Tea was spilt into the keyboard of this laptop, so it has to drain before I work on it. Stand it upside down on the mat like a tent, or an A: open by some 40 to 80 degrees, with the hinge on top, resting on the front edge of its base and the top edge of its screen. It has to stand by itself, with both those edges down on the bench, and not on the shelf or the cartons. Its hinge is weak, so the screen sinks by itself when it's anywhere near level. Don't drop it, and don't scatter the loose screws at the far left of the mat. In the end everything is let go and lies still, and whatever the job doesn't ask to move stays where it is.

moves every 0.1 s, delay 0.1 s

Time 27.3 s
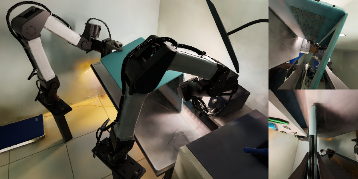C539 R549621399472563573412512455019 L484609450588512453517402506050

R497499500502500499490 L509500506552507469500
R497499500 L510501507552507468500
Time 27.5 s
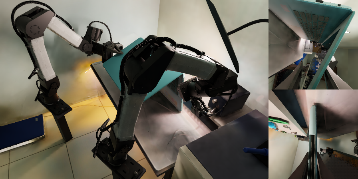C539 R549621399472563573412514455019 L485613450587513453512401494050

R496499500502500499490 L512501507552507468500
R496499500 L514500507552507467500
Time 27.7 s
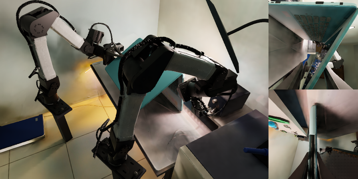C539 R549622399473563573413516454019 L485617451587514453506402483050

R495499500502501501490 L516498508552507466500
R495499500502502502490 L517495508552506466500
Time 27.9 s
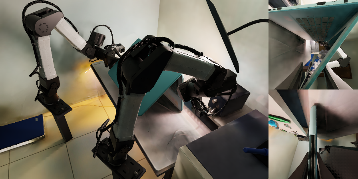C539 R549622399474563573413519454019 L486621451587514452501404472050

R494499500502502503490 L518492508552506466500
R493499499502502502490 L514486506548506468511
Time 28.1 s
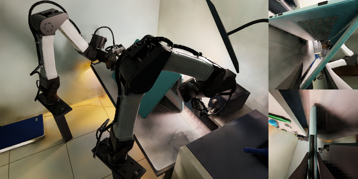C539 R548622399476563573414521453019 L487625452587515453495407463050

R491499498503502501490 L509482504544505470512
R488500497504502499490 L504479503543505470511
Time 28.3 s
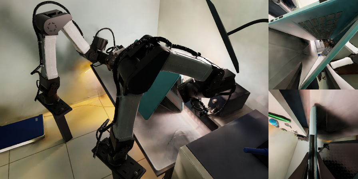C539 R548622398477563574414523454019 L488627451586516452492410457061

R486500496505502498490 L502478503543505469505
R486501496506502497490 L501478503543505469500
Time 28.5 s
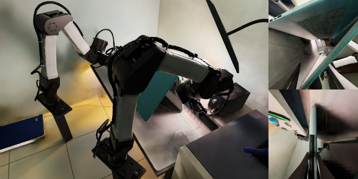C539 R546622398480563575415528454018 L487629450586516452490413452065

R486501496506502497490 L501478504543505469500
R487501496506501498490 L501478504543505469500
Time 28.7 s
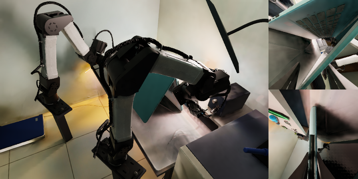C539 R544622397483562577417533455019 L485630448586516452487416448065

R488502496506501498490 L501478506543505469500
R488502496506501499490 L501478507542505469500
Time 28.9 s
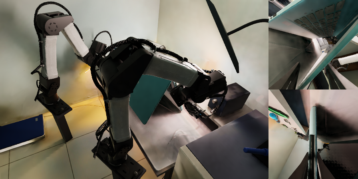C539 R543623396486561578418537456019 L484632447586516452484419443065

R488502497506501498490 L501477507541505469500
R490501498505500499490 L499476512540506470500
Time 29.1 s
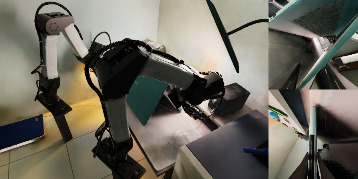C539 R542623395488560579419541457019 L483633447587516453482422440065

R491501498505500500490 L497474517539506471500
R493501499504500501514 L494471524537506472500
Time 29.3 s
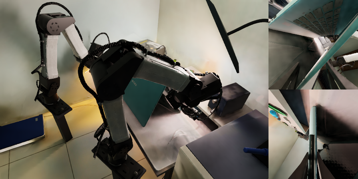C539 R541624395490559580420543458019 L482634448587517454480427435065

R493500499504499500500 L492469528534507473500
R493500499504499501520 L491463531533505474500
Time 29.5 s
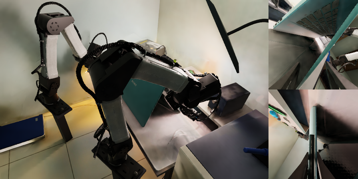C539 R539623395489558581419543459030 L479635451588517455479428433065

R498502497502499500509 L491459530532503476500
R501503493500500500520 L490457523531499478500
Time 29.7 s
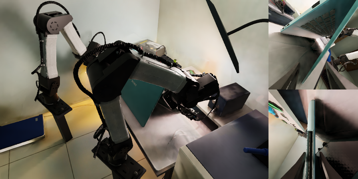C539 R538622396488556582419543459038 L477635455589516457480429432065

R502501490500500499516 L492450520532496478500
R503495480500500500513 L495446516533495478500
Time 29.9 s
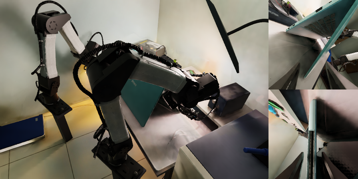C539 R539622396489556582420544460054 L474633457590516460483429432065

R502489472499500500506 L497448514533494480500
R502489474 L502453516535496481500
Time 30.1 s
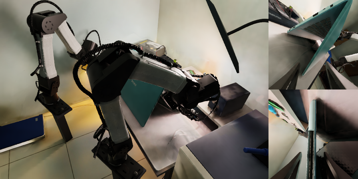C539 R539621393489555582419543460059 L472631456592515464485428432065

R502488475 L504455516535497481500
R499490476 L505458516535499481500
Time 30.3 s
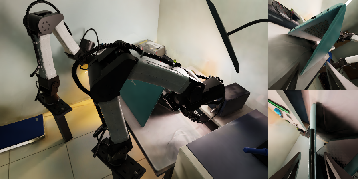C539 R540619390490556582419544460059 L472629457593515467487429431065

R501490475 L504459514535499482500
R501491477 L504458514536499482500
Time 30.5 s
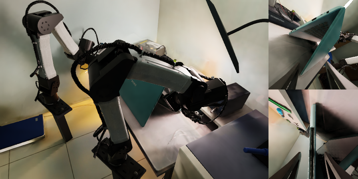C539 R540617387490556582420545461059 L472629457593516468488428432065

R499495482 L504458513536500482500
R498498484 L504460513536501482500
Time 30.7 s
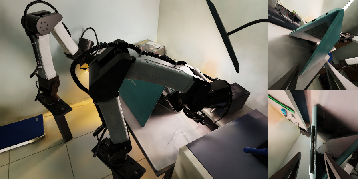C539 R540615385491556582420545460059 L472628457594516469489429431065

R499499485 L505462513535501482500
R501499484 L505463513535501482500
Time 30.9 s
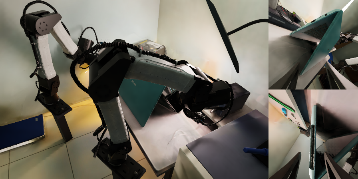C539 R540614384490556582421545460059 L471628457594516469489429431065

R502498484 L505463512535501482500
R502499485 L505463512536502482500
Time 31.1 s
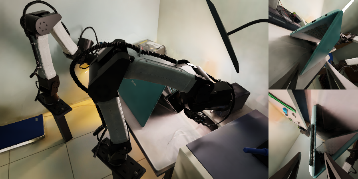C539 R540613383491556582421546460059 L472627457594515470489429430065

R501502488499499503500 L505465511534502483500
R500504490500499503500 L505470510531502485500
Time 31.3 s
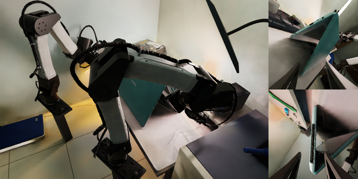C539 R540612382491556582421546459059 L472625458595514471487435425065

R501505491500499503500 L505476509526502487500
R502505491499500503500 L504480507522502489500
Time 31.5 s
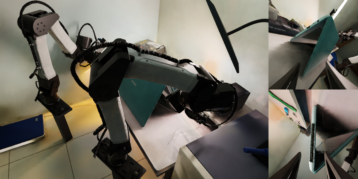C539 R540612382490556582422547459059 L472623458595513471485441421065

R502505492499500503500 L504482507518502490500
R502505492499500503500 L504483506514501492500
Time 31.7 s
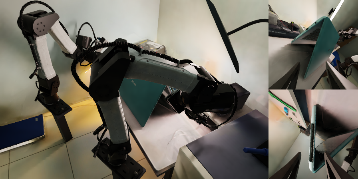C539 R540612381490556582421546459059 L472622459595513472483446417065

R502504494 L503486504511501494500
R500503496 L502490502507501496500
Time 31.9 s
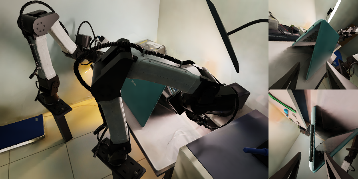C539 R541613380489556582420545459059 L472620460595511472481451415065

R499501498 L501494501504501497500
L501496501502501498500
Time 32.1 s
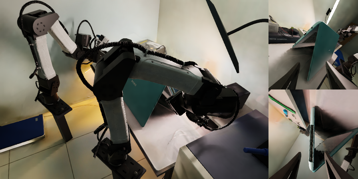C539 R540613380488556582420544459059 L472619460595510472480455413065

L500498500
hold
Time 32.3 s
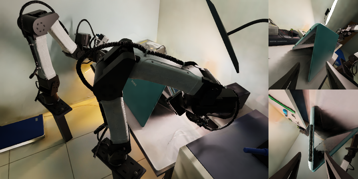C539 R540613380488556582420544459059 L473618460595509472478457412065

hold
L500502500
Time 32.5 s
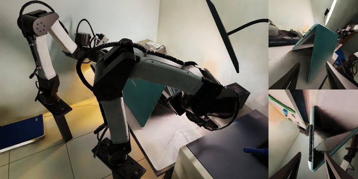C539 R540613380488556582420544459059 L473618460595509471478457412065

L500502500
L500502500
L500502500
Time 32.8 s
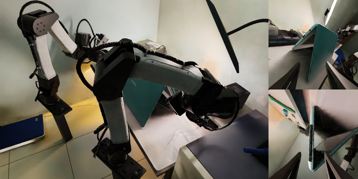C539 R540613380488556582420544459059 L473618460595509471478457413065

L500502500
L500502500
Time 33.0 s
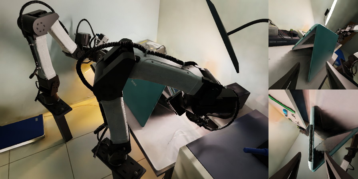C539 R540613380488556582420544459059 L473618460595509471478456413065

L500502500
L500502500
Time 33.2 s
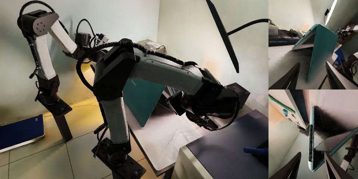C539 R540613380488556582420544458059 L473618460595509471478456413065

L500502500
L500502500
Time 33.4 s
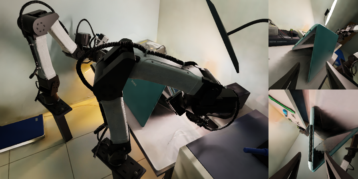C539 R540613380488556582421544458059 L473618460595509471478456413065

hold
L500502500
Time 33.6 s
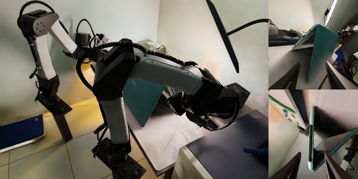C539 R540613380488556582421544458059 L473618460595509471478456413065

hold
hold
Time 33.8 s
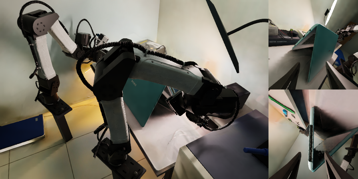C539 R540613380488556582420544458059 L473618460595509471478456413065

hold
hold
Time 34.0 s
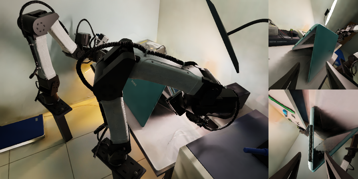C539 R540613380488556582420544458059 L473618460595509471478456413065

hold
hold
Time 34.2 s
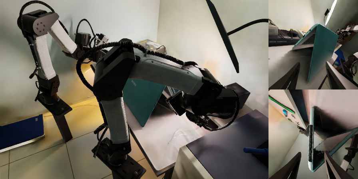C539 R540613380488556582420544458059 L473618460595509471478456413065

done
